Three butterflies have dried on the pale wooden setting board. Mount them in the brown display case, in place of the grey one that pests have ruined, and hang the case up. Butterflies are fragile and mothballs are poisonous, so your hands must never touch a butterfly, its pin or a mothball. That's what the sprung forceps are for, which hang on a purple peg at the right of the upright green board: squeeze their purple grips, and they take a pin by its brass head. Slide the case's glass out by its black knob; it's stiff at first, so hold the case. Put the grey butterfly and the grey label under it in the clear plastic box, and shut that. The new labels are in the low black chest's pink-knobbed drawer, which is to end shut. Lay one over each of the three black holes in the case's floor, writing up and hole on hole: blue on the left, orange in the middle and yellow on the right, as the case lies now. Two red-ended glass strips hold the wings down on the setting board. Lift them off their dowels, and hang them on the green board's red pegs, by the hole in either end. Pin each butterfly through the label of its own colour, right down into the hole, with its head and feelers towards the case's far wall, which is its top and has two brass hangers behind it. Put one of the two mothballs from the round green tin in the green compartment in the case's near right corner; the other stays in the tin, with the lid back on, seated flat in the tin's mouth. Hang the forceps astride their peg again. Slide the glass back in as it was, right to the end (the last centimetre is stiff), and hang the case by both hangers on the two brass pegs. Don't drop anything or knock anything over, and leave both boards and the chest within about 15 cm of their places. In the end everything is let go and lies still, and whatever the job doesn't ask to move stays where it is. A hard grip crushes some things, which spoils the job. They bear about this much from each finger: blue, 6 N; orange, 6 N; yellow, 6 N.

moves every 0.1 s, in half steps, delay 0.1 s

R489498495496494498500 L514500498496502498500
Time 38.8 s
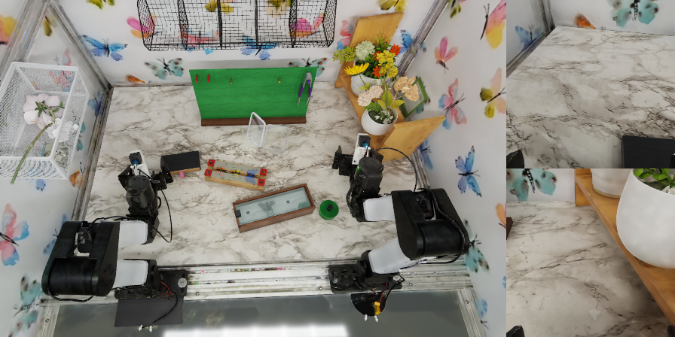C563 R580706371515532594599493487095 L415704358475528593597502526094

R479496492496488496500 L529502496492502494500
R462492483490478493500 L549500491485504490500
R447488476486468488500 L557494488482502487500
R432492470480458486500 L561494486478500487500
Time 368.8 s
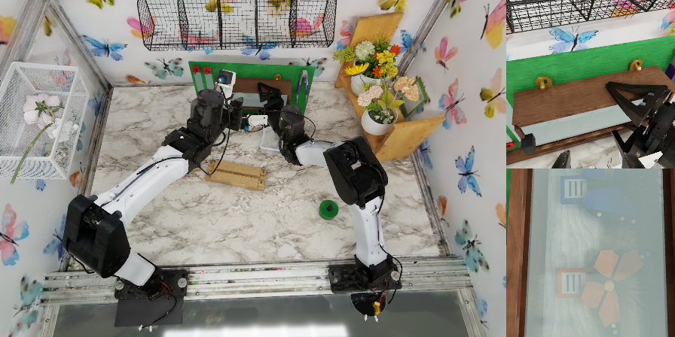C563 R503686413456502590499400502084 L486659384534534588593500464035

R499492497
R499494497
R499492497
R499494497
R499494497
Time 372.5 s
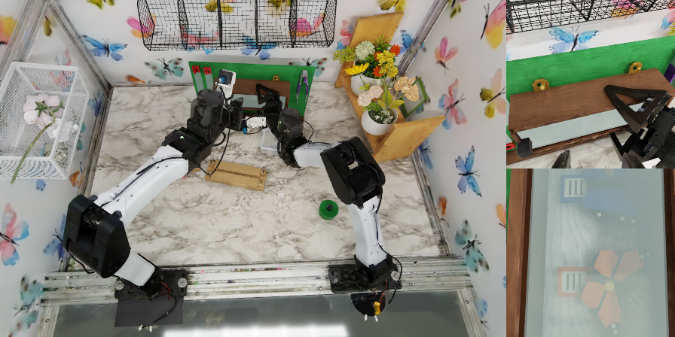C563 R502686412456499590500400499084 L486659384534534588593500464035

R500504500498500499514
R500504500498500499511
R500504500498500499509
R498508499
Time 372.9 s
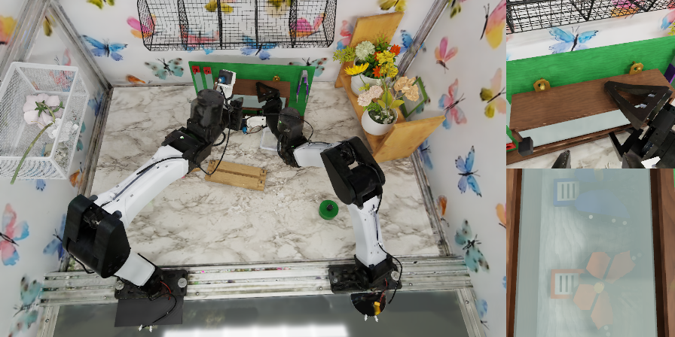C563 R502686412456498590500400498094 L486659384534534588593500464035

R498510499
R498508499
R498508499
R498508499
R498508499
R498508499
R498508499
R501508498
R499508497
R501506498
R501506498
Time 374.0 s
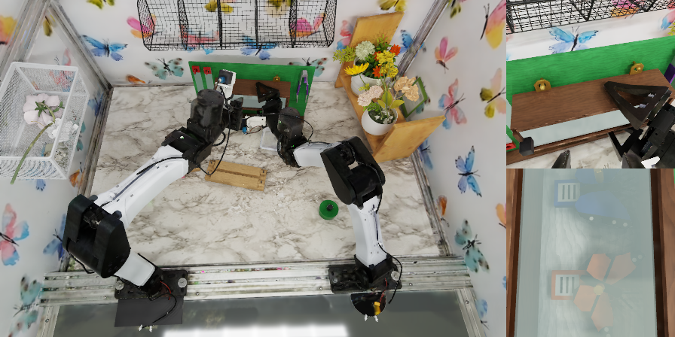C563 R502686412456499590500400499094 L486659384534534588593500464035

R501506498
R501506498
R501506498
R501506498
R501504498
R501504498
R501504498
R501504498
R504506491
R509506482
R516504472
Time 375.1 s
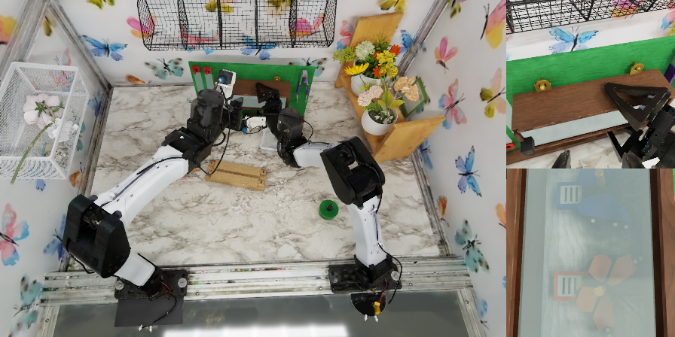C563 R502688411455500589499400500094 L486659384534534588593500464035

R524492470
R528486467
R530486468
R530484466
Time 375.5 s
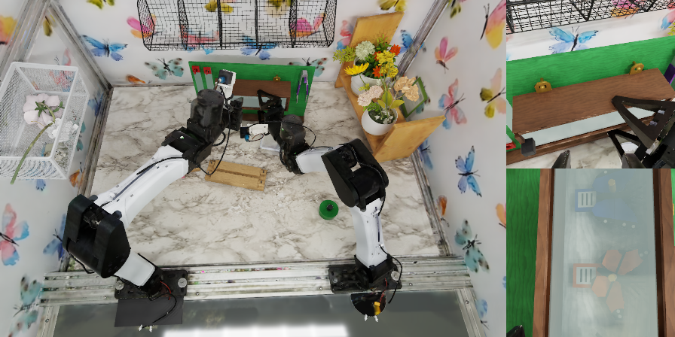C563 R504689405454501589499400500094 L486659384534534588593500464035

R531484464
R534482454
R537482449
R534478454504504502500
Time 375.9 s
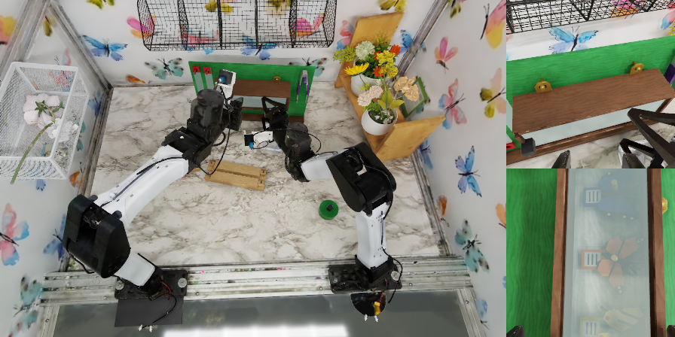C563 R508691397454504589498400503094 L486659384534534588593500464035

R531468464507504504500
R528464471508506506500
R526468475508506506500
R524472479507506504500
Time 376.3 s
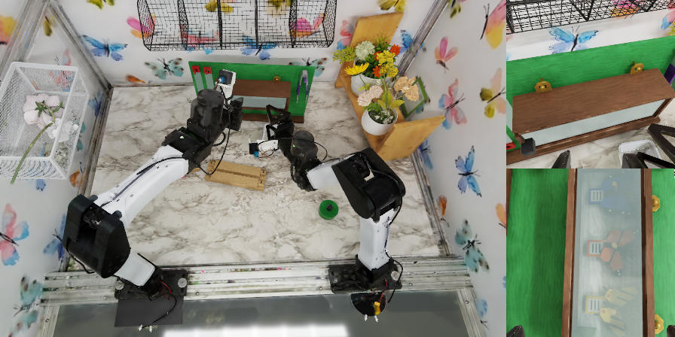C563 R510690392454503589499400502094 L486659384534534588593500464035

R523474485505504503500
R522474491505506503500
R521474490507506504500
R521476488505506503500
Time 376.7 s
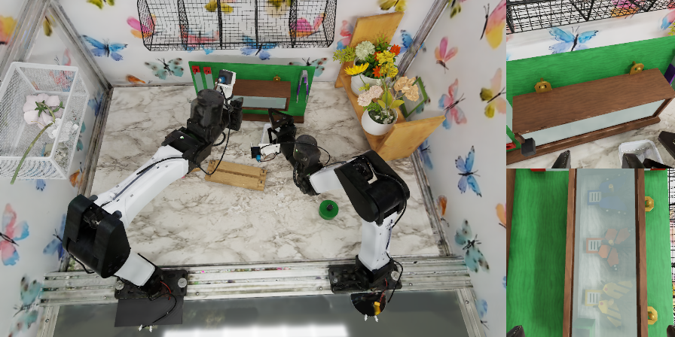C563 R511690389453502588499400502094 L486659384534534588593500464035

R522478487505506503500
R521476490505506503500
R518474496505506503500
R516476499505506503500
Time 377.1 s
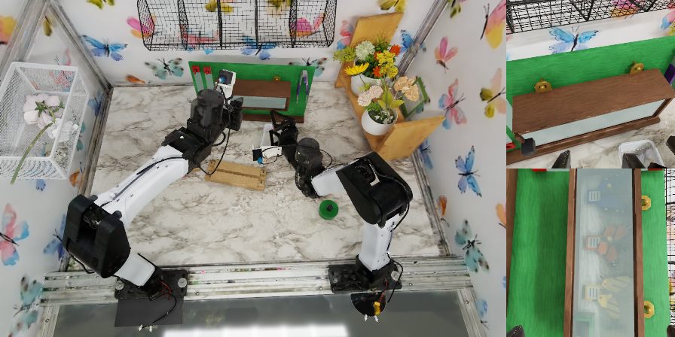C563 R512690387453502588499400502094 L486659384534534588593500464035

R515478501505506503500
R514480503505506503500
R514480503504506502500
R513482502504506502500
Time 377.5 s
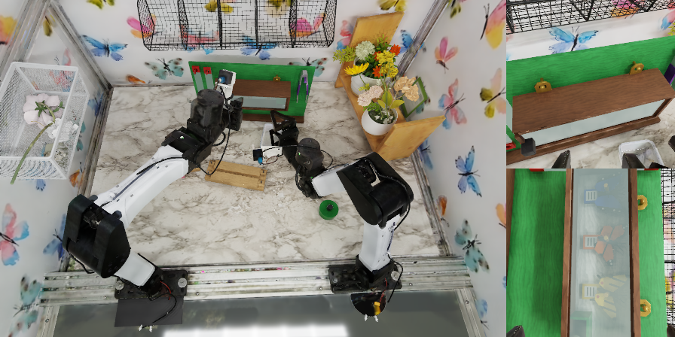C563 R513689387454501589500400501094 L486659384534534588593500464035

R512488504
R510498503
R505506503
R504506502
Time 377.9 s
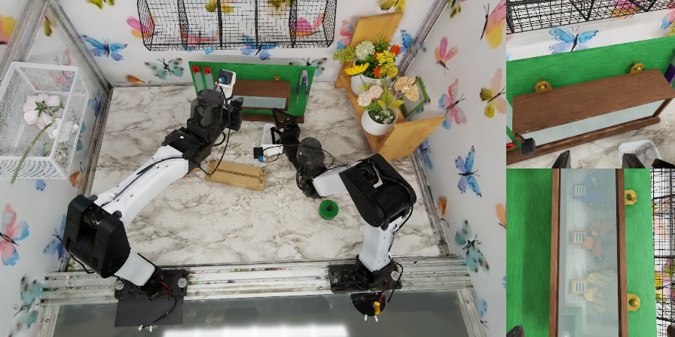C563 R514686387455499589500400500094 L487659384534534588593500464035

R502504501
R501504503
hold
hold
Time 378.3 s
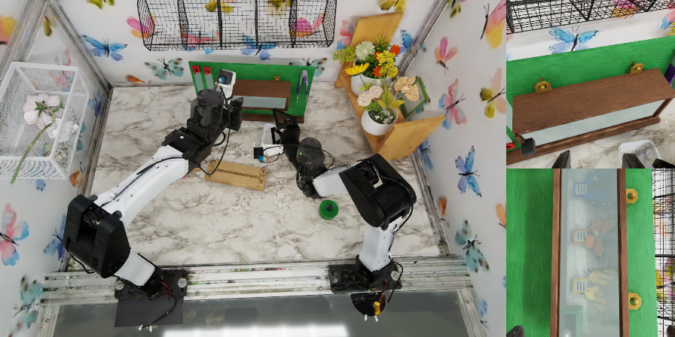C563 R514686387456499590500400500094 L487659384534534588593500464035

hold
hold
hold
hold
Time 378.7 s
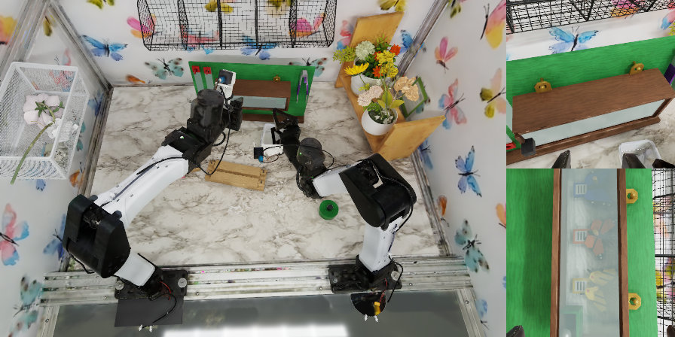C563 R514686387456499590500400500094 L487659384534534588593500464035

hold
hold
hold
hold
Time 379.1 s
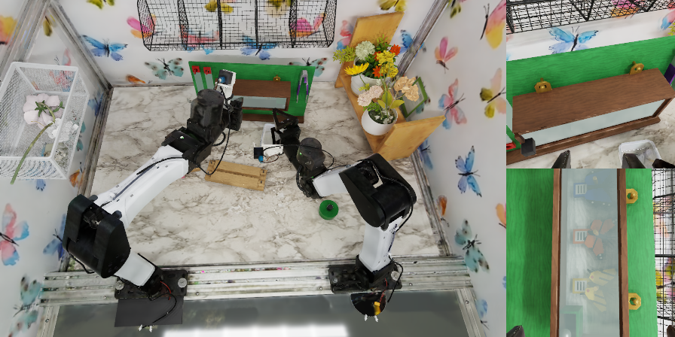C563 R514686387456499590500400500094 L487659384534534588593500464035

done
